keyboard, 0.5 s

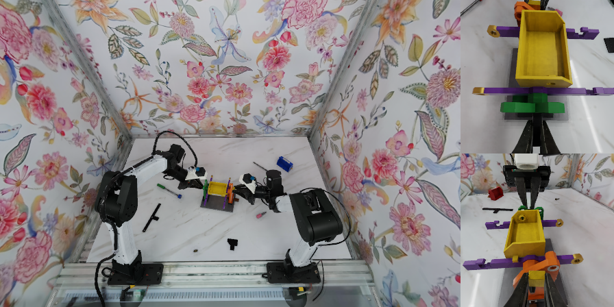R 26 788 436, -93 26 25, 26 -1 97, 17. L -142 800 460, 69 71 -12, -16 -1 -99, 9. Camera 901, 0 77 64, 100 0 0

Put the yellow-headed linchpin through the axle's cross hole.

R> d7 r2 s2 z12 L> a2 r1 s1 k1 x9
